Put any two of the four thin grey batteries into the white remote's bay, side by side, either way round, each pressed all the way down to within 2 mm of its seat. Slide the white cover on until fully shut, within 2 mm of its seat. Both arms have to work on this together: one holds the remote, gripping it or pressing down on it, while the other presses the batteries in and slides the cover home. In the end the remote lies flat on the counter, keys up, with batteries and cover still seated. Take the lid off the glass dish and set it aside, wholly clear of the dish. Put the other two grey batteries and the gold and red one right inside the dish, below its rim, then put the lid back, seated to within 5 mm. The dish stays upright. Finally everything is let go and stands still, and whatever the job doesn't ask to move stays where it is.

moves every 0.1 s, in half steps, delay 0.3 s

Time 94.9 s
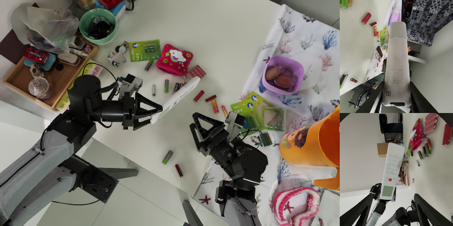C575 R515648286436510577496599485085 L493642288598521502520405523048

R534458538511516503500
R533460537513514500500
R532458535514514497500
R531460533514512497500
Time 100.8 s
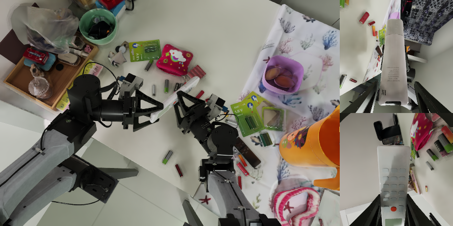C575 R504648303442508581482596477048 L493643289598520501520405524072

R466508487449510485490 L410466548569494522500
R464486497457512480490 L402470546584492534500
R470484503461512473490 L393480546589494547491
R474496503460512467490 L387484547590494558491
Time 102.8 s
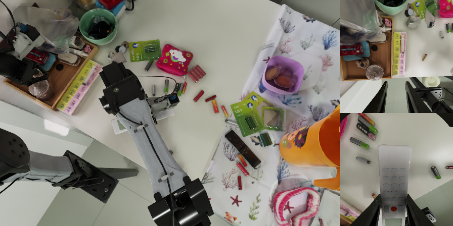C575 R480668292511599508536503407048 L402648319523596518586488451037

R517538482491500484490 L464562488491516514500
R517536484492500486490 L484536479488508504500
R516536483491500487490 L489510488495504503500
R516534483491500487490 L491506491
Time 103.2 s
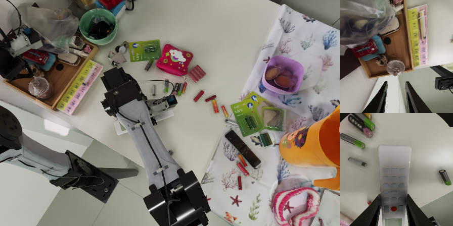C575 R480675293513599509537503407048 L388658323507600505574498432037

R512530484492500489490 L491506491
R509522488493500492490 L493504490
R505510493 L493504492
R503502496 L497502495
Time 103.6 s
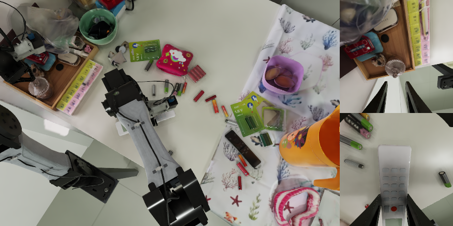C575 R481678293516598507537500407048 L388659322507600504573498431037

hold
hold
hold
hold
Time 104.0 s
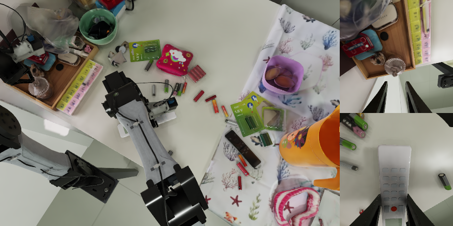C575 R482679292518598506537499407048 L387660321506600503572498431037

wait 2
R497520499501500497490 L492530498
R494540501501500493490 L482562496
R496544500501502493490 L486556491
R497536504 L496538493
R500524504 L500520500
R500516509 L499516503
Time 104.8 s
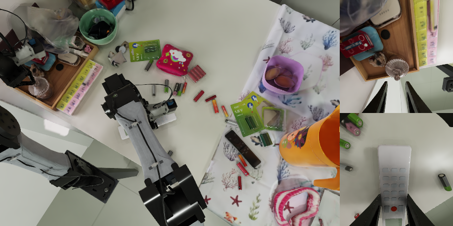C575 R481682291521598504537496407048 L385665321506600504573499432037

R500512509 L501514502
R500510509 L501510502
R501510506 L501508502
R501510506 L501506502
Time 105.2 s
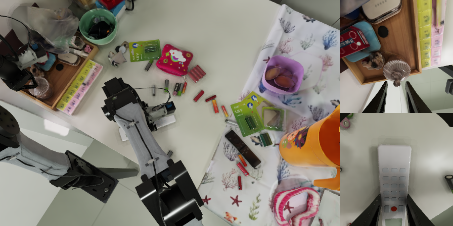C575 R481686290522597504537495407048 L384669320506600503573498431037

R501510506 L501506502
R501508506 L501504502
R501508506 L501504502
R503508505
R502508504
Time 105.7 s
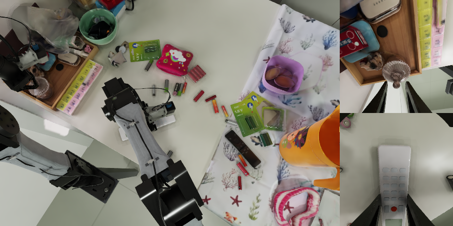C575 R481686290522597504537496407048 L384669320506600503573498431037

R502508504
R502508504
R502508504
R502508504
R502508504
R502508504
R502508504
R502506504500500500521 L501500502500500500463
R502504504500500500521 L501500502500500500463
R502504504501500502518 L501500502500500500487
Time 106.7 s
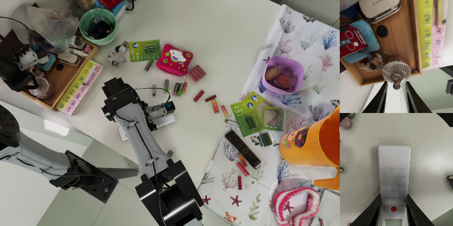C575 R481686291522597505537496407048 L384670320506600503573498431037

L501500502500500500488
R500474504 L500492504500500500488
R497448511 L498486508
R502404508 L498460508
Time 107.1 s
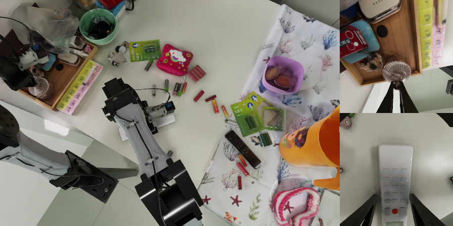C575 R481687291522597506537497407068 L384670320506600503573498431013

R507372508507500505500 L496434509
R539370493507492510511 L528422514505500504490
R567368484514484517511 L559424521507500505490
R594368468513478520515 L602444520507500505490
